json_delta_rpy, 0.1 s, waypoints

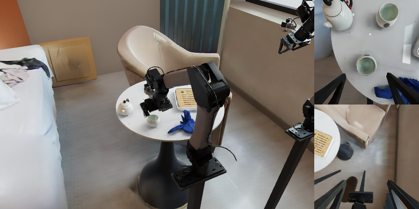R 273 -350 302, 46 0 -89, 2 -100 1, 92. L 338 358 84, 42 2 -91, 6 -100 1, 92. Camera -483 705 761, 75 -33 -58, -41 -91 -1

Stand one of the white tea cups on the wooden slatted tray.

{"left": {"position": {"x": 0.0, "y": -2.0, "z": -4.3}, "rotation": {"roll": 0.0, "pitch": 0.2, "yaw": 0.2}}}
